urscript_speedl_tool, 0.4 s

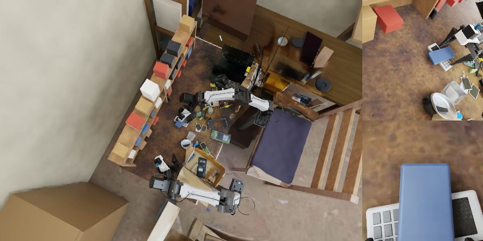R 19 1299 334, -40 76 -51, -77 2 64, 74. L -73 1110 53, -6 53 85, 85 -42 33, 73. Camera 1325, 0 97 24, 100 0 0

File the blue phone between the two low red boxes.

speedl(in_tool([0.003, -0.002, -0.003, 0.03, 0.01, -0.01]), a=5) # right
rq_move(56) # right
speedl(in_tool([0.000, 0.000, 0.000, 0.00, 0.00, 0.00]), a=5) # left
rq_move(56) # left
